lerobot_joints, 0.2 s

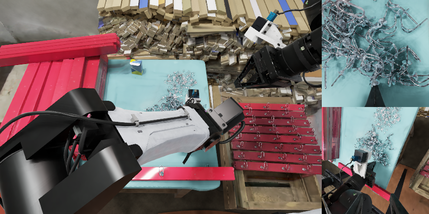R joints -8 98 91 -83 -32 -21, 316 -184 210, 8 53 -85, 25 -83 -49, 41. L joints -56 116 71 -32 -21 -51, 277 -72 17, 42 3 -91, -3 -100 -5, 1. Camera 56 5 569, 48 1 -88, 1 -100 0
{"right_j1.pos": -8.0, "right_j2.pos": 97.6, "right_j3.pos": 91.0, "right_j4.pos": -83.2, "right_j5.pos": -31.9, "right_j6.pos": -21.3, "right_grip.pos": 44, "left_j1.pos": -56.2, "left_j2.pos": 115.9, "left_j3.pos": 71.2, "left_j4.pos": -32.1, "left_j5.pos": -21.1, "left_j6.pos": -51.5, "left_grip.pos": 1}

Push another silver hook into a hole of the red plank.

{"right_j1.pos": -8.0, "right_j2.pos": 97.6, "right_j3.pos": 91.0, "right_j4.pos": -83.2, "right_j5.pos": -31.9, "right_j6.pos": -21.3, "right_grip.pos": 45, "left_j1.pos": -56.2, "left_j2.pos": 113.8, "left_j3.pos": 72.1, "left_j4.pos": -33.0, "left_j5.pos": -20.8, "left_j6.pos": -51.6, "left_grip.pos": 0}
